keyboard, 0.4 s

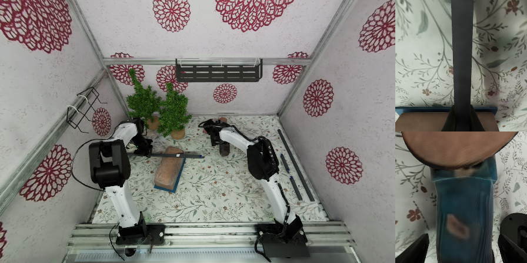R 165 751 542, 38 81 45, 92 -39 -7, 87. L -280 733 425, 12 99 -3, 23 1 97, 14. Camera 795, 0 77 63, 100 0 0

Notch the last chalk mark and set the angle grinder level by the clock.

R> d4 f10 w6 L> x14
